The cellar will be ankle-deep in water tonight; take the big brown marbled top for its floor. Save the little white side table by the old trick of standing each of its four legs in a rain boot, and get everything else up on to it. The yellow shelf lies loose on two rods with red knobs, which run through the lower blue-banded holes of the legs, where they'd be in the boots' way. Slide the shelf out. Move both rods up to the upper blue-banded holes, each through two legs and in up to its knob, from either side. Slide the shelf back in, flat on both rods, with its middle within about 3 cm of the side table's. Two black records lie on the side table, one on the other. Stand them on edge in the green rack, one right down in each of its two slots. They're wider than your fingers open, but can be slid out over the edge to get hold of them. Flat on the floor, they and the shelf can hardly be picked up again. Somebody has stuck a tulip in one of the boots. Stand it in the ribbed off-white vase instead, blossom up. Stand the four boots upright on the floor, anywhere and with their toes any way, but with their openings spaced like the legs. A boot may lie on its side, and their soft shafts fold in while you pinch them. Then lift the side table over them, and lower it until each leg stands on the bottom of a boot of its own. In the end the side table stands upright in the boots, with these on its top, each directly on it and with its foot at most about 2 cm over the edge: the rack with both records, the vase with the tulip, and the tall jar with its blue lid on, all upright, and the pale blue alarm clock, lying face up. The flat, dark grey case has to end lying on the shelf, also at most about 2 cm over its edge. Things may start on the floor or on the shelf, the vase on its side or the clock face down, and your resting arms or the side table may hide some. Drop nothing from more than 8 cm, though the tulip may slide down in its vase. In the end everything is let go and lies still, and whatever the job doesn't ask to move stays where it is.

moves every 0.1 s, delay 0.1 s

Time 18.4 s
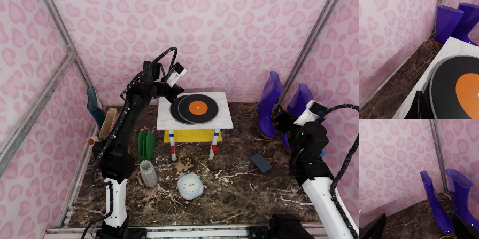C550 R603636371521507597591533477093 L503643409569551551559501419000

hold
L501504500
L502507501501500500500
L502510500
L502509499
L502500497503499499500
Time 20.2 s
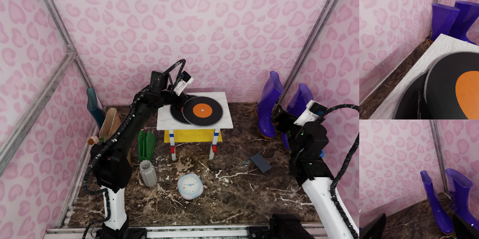C550 R603636371521507597591533477093 L511648403570549552559502419000

L513502477497498501500
L513502477496498501500
L513503476496499501500
L509503481496499501500
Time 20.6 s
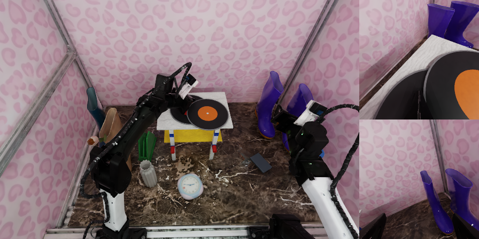C550 R603636371521507597591533477093 L515648399570550552558502419000

L504503485497499501500
L500503490497498501500
L499503491497498501500
L499503491497498501500
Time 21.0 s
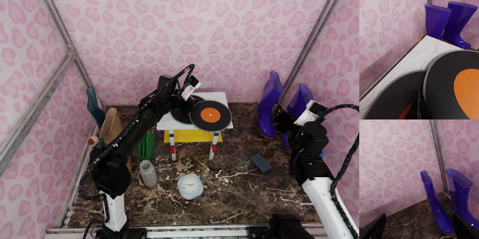C550 R603636371521507597591533477093 L517648397570549551558502419000

L499503491497498502500
L499502491497499502500
L499502494497499501500
L499502496
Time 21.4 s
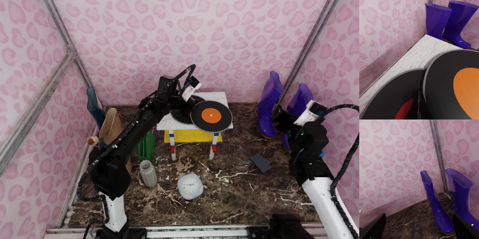C550 R603636371521507597591533477093 L517648395569550552559501419000

L499502497
L499502498
L499502499
L500502500
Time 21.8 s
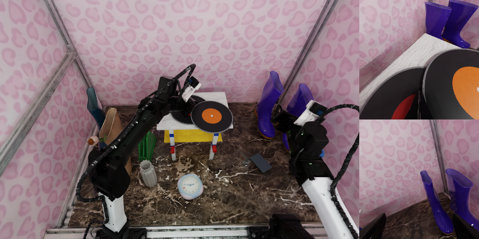C550 R603636371521507597591533477093 L517648394569551551559500420000

hold
hold
L500502500
L500502500
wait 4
L494493501501499503500
L489483502501498505500
L480478488508495512514
L475473477517493516507
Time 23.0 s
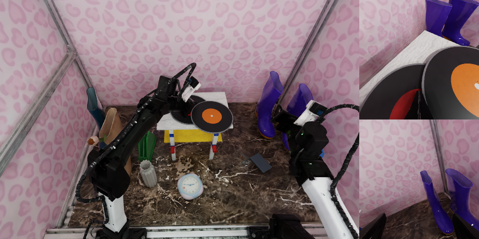C550 R603636371521507597591533477093 L515647393567555550560500420001

L471474461524492520506
L469467450527492522500
L468464450530490523506
L467462455531489523506
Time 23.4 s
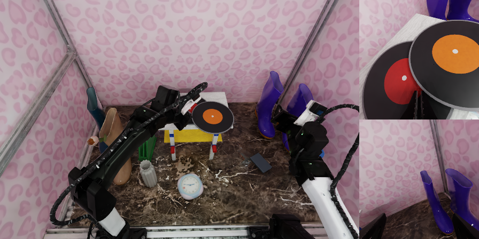C550 R603636371521507597591533477093 L509646376552561559560523423007

L472467462532487523508
L477469469532486523505
L487473477532485522507
L494473483533485521505
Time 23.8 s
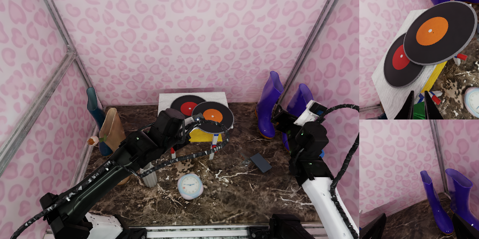C550 R603636371521507597591533477093 L504642356535556575551556435017

L504473490534485519508
L512472494535485518506
L522475500535486516508
L531482504533486516506
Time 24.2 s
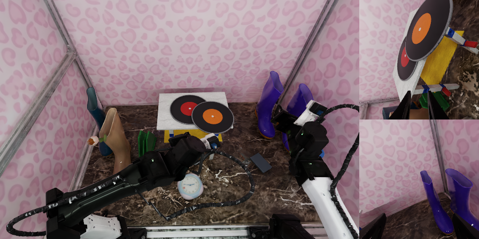C550 R603636371521507597591533477093 L509642348519541589533583455026

L533489508529487514507
L533487509526488510500
L528484510522489506505
L525482509520490503500
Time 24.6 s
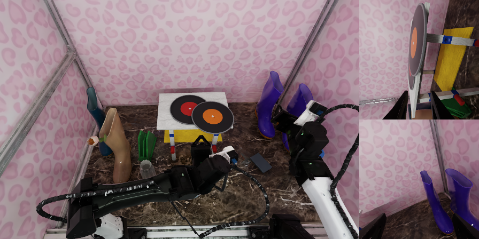C550 R603636371521507597591533477093 L521648348507521597511597478034

L521482508517492501500
L519485507515493500500
L517490506513494500500
L517497505511495500500
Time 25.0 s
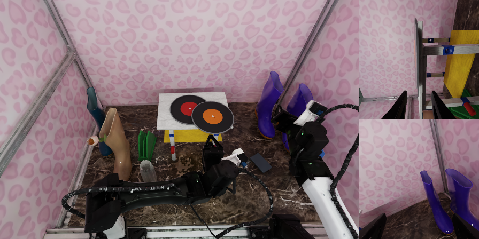C550 R603636371521507597591533477093 L528649350502508600499600492036

L510495503508496497500
L504489503506496494500
L499483502504497491500
L499483502504497490500
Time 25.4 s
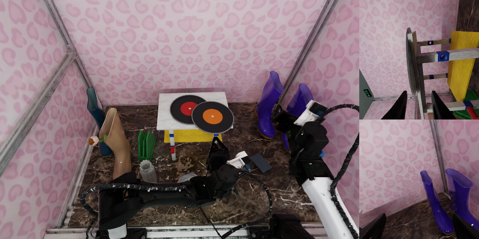C550 R603636371521507597591533477093 L532652350500503600491600497036

L499485502503497491500
L499486502503498491500
L500488502502498492500
L501490502502499493500
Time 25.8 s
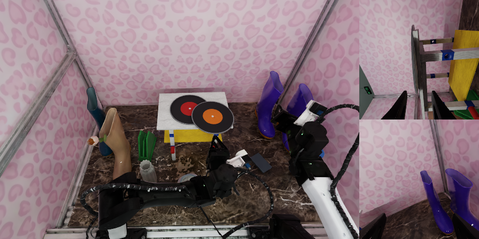C550 R603636371521507597591533477093 L532651350499502600494600498036

L502492501501499494500
L501496501501500496500
hold
hold
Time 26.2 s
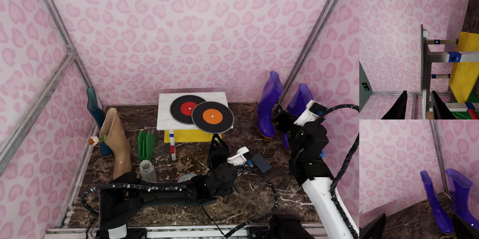C550 R603636371521507597591533477093 L532648350498500600500600500036

L501502500
L501503500
L501502500
L500502500
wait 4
L503502507
L505503514500502501500
L506503520
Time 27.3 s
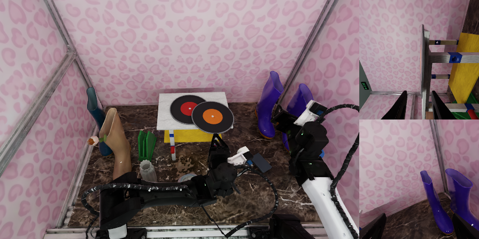C550 R603636371521507597591533477093 L532648351498500600500600500036

L504499525
L503495524
L502493522500500499500
L503494514
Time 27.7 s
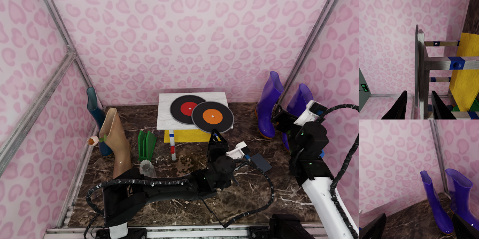C550 R603636371521507597591533477093 L532650358498500600499600500036

L503496508
L503497504500501500473
L503497503500501500473
L503497503500501499485
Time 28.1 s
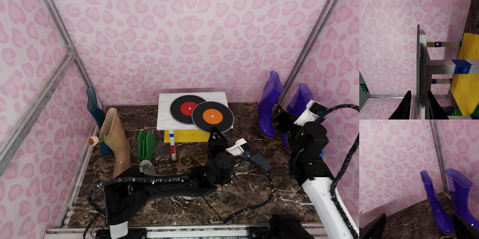C550 R603636371521507597591533477093 L532650360498500600499600500017

L502497503
L502497502
L501498502
L500499501500500500491
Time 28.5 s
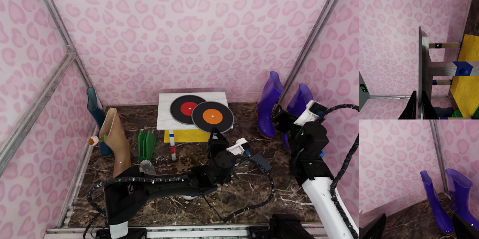C550 R603636371521507597591533477093 L533649360498500600500600500009

L500500500500500500491
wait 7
L497492494499499502498
L495484488498499504498
L483472479497499503498
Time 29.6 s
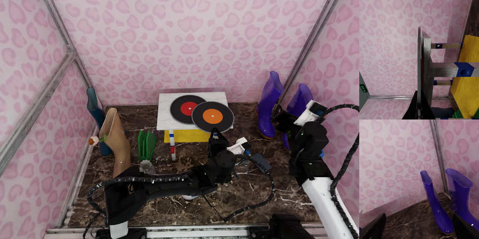C550 R603636371521507597591533477093 L533649361498501600499600499003

L469462471496499501498
L455451463496499497498
L445445461497499493498
L444453466496498493498
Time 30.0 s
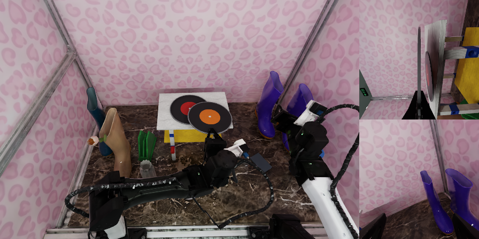C550 R603636371521507597591533477093 L526639353500505600497600495003

L448464472495498494498
L453474481493498494498
L454478487492498492498
L454481493490499489498
